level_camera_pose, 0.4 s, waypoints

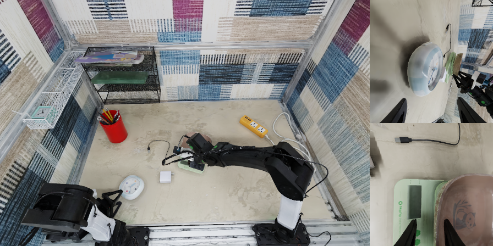R 24 809 456, -34 84 43, 26 -35 90, 36. L -280 812 271, 50 43 75, 23 -90 36, 66. Camera 875, -1 77 64, 100 1 0
R506702364466584543526465590036 L430703318550543575523410536066

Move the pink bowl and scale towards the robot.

R504703367464581545528463589031 L430703318550543575523410536065
